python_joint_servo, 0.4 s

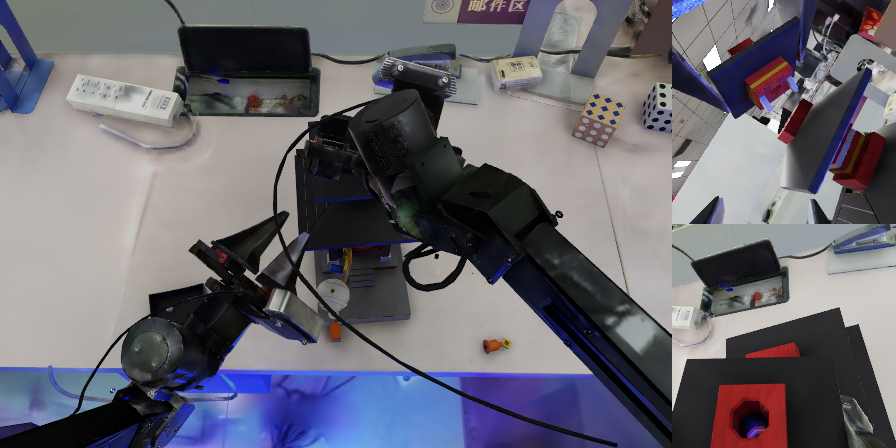R joints 43 99 108 -48 21 42, 396 -34 317, 77 21 -60, -2 -94 -35, 78. L joints -38 79 27 67 1 64, 322 54 265, 76 -61 22, -14 -48 -87, 42. Camera 0 -2 862, 48 1 -88, -1 -100 -1
right.servo_j([0.756, 1.735, 1.878, -0.831, 0.375, 0.738])
right.gripper.move(0.078)
left.servo_j([-0.666, 1.386, 0.465, 1.169, 0.013, 1.117])
left.gripper.move(0.042)

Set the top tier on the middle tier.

right.servo_j([0.789, 1.780, 1.896, -0.760, 0.517, 0.551])
right.gripper.move(0.066)
left.gripper.move(0.043)
